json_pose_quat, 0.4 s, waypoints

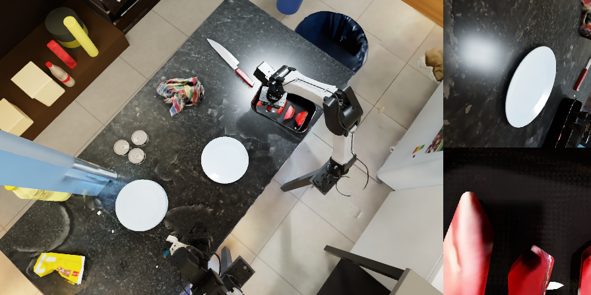R 382 -323 38, 0 1 -100, -88 -47 0, 35. L 233 225 163, 58 -50 -65, 51 -40 76, 19. Camera 213 137 1143, 16 -16 -97, -71 -71 0
{"right": {"position": [0.382, -0.323, 0.038], "rotation": [0.002, -0.857, 0.516, 0.003], "gripper": 0.035}, "left": {"position": [0.233, 0.225, 0.163], "rotation": [0.385, 0.820, 0.388, 0.170], "gripper": 0.019}}

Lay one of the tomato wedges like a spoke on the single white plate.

{"right": {"position": [0.380, -0.328, 0.024], "rotation": [-0.002, -0.858, 0.513, 0.003], "gripper": 0.034}, "left": {"position": [0.233, 0.225, 0.162], "gripper": 0.020}}
